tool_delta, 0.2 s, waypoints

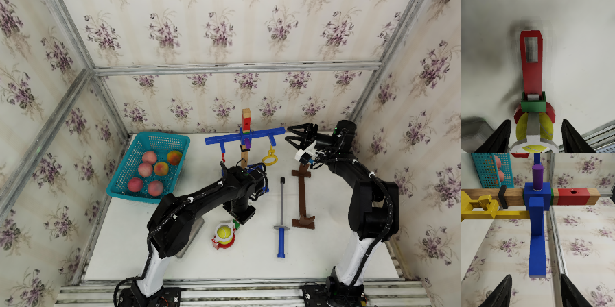R 212 645 607, -94 0 35, 0 -100 1, 49. L 17 840 365, -3 100 -5, 72 -1 -70, 53. Camera 923, -1 78 63, 100 1 0

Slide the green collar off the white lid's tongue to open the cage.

R500500500500500500501 L496500500501498501501
